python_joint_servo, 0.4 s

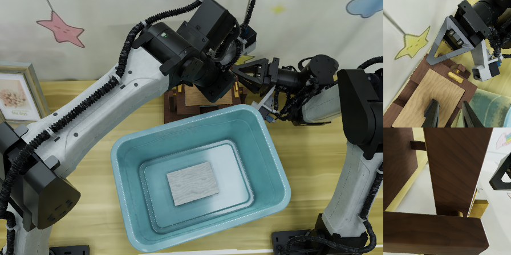R joints -1 129 50 82 -77 -92, 409 -154 103, 25 97 1, -10 1 100, 20. L joints -46 126 120 -54 12 7, 352 -107 163, 19 -49 -85, -84 -53 12, 30. Camera 59 -5 726, 32 -5 -95, -6 -100 3
right.servo_j([-0.019, 2.256, 0.878, 1.439, -1.336, -1.612])
right.gripper.move(0.020)
left.servo_j([-0.806, 2.195, 2.098, -0.951, 0.203, 0.118])
left.gripper.move(0.030)

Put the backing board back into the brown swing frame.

right.gripper.move(0.010)
left.servo_j([-0.854, 2.257, 2.239, -0.969, 0.109, -0.332])
